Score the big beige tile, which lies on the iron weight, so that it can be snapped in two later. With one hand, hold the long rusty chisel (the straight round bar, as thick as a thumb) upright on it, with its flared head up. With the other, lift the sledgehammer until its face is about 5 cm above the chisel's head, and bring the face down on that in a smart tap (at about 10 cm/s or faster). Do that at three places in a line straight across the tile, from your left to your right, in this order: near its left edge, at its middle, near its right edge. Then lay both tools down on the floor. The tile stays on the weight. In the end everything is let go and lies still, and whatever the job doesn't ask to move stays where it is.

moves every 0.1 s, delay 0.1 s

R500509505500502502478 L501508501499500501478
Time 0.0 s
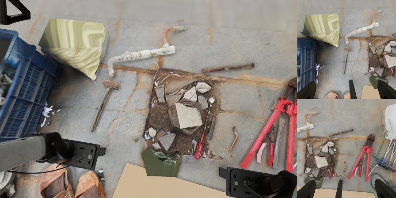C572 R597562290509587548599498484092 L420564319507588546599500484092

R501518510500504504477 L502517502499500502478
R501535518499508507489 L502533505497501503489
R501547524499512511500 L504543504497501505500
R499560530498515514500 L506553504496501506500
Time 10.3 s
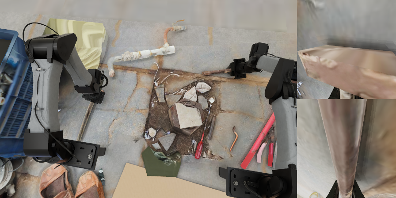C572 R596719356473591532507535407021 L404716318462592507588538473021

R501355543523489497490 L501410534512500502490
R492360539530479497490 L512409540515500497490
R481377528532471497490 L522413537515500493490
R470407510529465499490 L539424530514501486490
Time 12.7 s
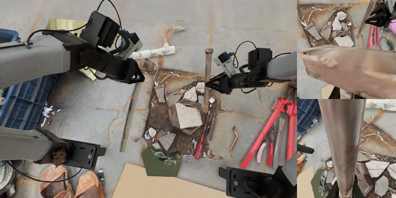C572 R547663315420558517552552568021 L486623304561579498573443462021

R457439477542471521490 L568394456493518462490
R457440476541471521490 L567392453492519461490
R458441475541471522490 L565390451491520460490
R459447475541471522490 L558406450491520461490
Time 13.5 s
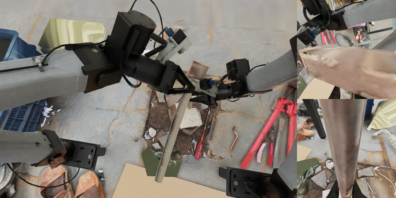C572 R525659299409541500497495600021 L519601284586543474531413462021

R490499489506493517490 L501497482496510491490
R492489494504495516490 L505479486500510487490
R491481500504495517490 L508467488502511484490
R491473503504496517490 L508462488503511483490
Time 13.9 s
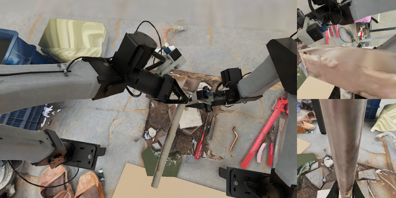C572 R525667296409540497494494600021 L517612283584546472537413467021

R491469502504496517490 L507462487502511484490
R491467500503496517490 L506462487501511485490
R491467499503496517490 L506461487501511485490
R491467499503496517490 L506460487501511485490
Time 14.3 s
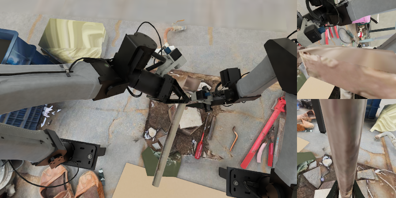C572 R525668297409540498494492599021 L517613283585545472536413467021

R491467499502496517490 L506460487502511485490
R492468499502496516490 L505463486501511487490
R493471499502497514490 L504466487501510488490
R494474500502497513490 L504468489501508489490
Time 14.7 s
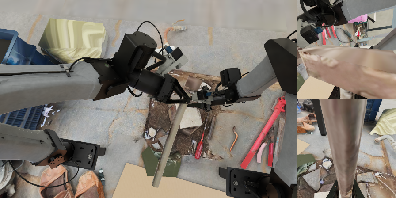C572 R524666296407536497493491599021 L518610282586541469530411466021

R495477500501498511490 L503471491501507491490
R496480501501498509490 L502480493500505494490
R497484501501499506490 L502489496500503497490
R498490500500499504490 L501498499
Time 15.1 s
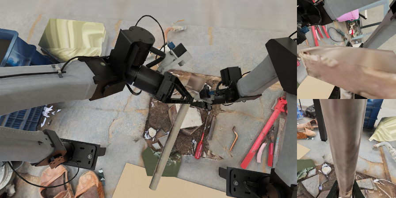C572 R523661297404529496492488599021 L519603279587534464521409463021

R499496499
R500500498 L501501502
R500502499 L501501502
R500502500 L501501502
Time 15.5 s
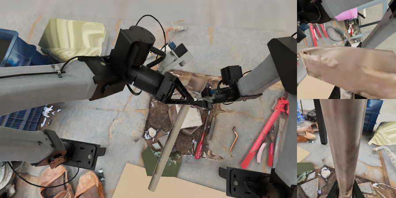C572 R523660297404526495492488599021 L519602279587534464520409463021

R500502499 L501502502
R500502499 L500502502
R500502500 L500502502
R500502500 L500502501
R500502500 L501502501
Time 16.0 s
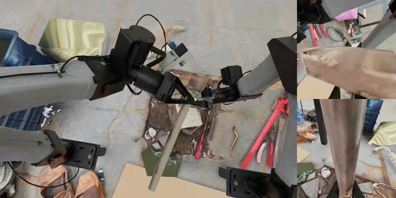C572 R523660297404526495492488599021 L519602279587534464520409463021

hold
R501502500
R501502500
hold
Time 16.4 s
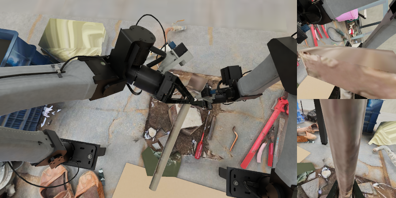C572 R523660296404526495492489599021 L519603280587535465521410463021

hold
hold
R500508496498500500490 L500507500499500501490
R500515491495500499490 L500513501497500503490
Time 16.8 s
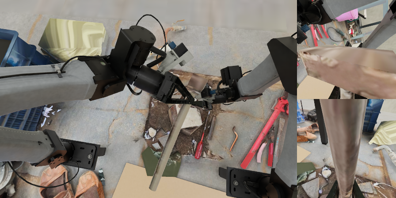C572 R523660296404527495492489599021 L519603280587535465521410463021

R501520487493500499490 L500520501496500505490
R501525482491500499490 L501527500495501506490
R501525482491500499490 L501528500494501507490
R501523483491500499490 L500526500495501506490
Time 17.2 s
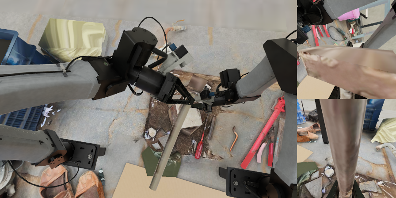C572 R523665293404527494492494599021 L520607280586537464524409465021

R501522483491500498490 L500517499496501504490
R502523483492500498490 L499511499498501503490
R502523484492500496490 L499508499
R503523485493500495490 L499508499
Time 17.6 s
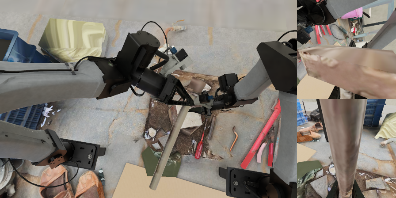C572 R523668291404528493492499600021 L520609280585538463526409467021

R502519488494500496490 L500525500495501505490
R502519488495500496490 L501541501492501509490
R502519488495500496490 L502560501489501513490
R502519487494500496490 L502568501488501515490
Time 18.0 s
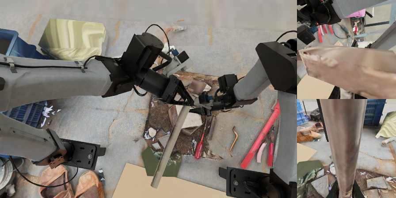C572 R523669291404528492492500600021 L521618281582542461533410472021

R502516488495500497490 L499532498494501507490
R501513489495500498490 L495495496500500499490
R499504494499499499490 L488472493504499495490
R497495500501499500490 L486450491508499490490
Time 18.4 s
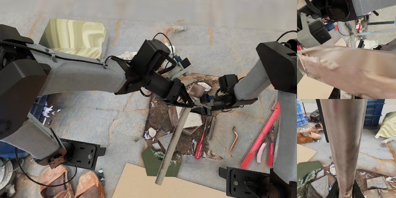C572 R524669291404527493493500600021 L522623282581543460535410473021

R498484508506500501490 L488444489508500488490
R498474515510500501490 L490451488506502489490
R510472516511504502490 L502478487501502495490
R522471516511509503490 L513497486497502500490
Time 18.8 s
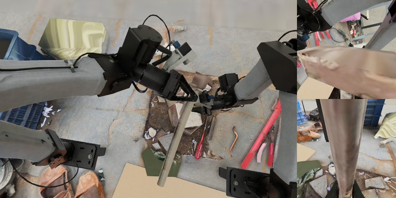C572 R524667292404528494492496600021 L522605282587536465523410463021

R529484504505511504490 L521509489494501504490
R533494497499512504490 L527516495494499506490
R521501490496508504490 L521521503494497506490
R511505487496505504490 L512523505495497507490
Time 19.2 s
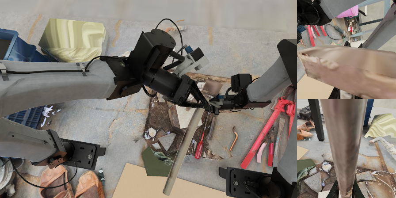C572 R532664294404528506504492600021 L529605277585535461522409466021

R504504487496502504490 L504518505497497505490
R502503488495501504490 L502511504498498503490
R502499492496501504490 L501506502
R502498493497501504490 L501505502
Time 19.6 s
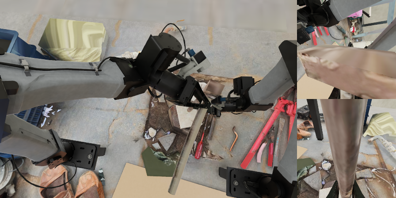C572 R533666293404528507505491600021 L531609278584538461527409469021

R502498492497501504490 L501505502
R502498492497501504490 L501505502
R502498494497501503490 L500504501
R501499495498501502490 L500502501
